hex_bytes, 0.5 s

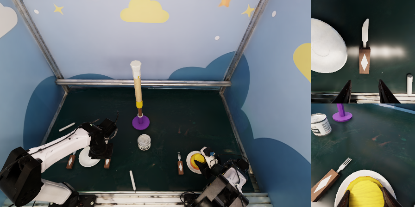R 244 821 315, -52 50 70, 80 -2 60, 48. L -237 807 316, 0 100 -1, 100 0 1, 46. Camera 885, 2 77 64, 100 -2 0

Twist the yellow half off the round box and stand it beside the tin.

9577D474B82C7E181F9FB81F9027A26AB97B9B500A
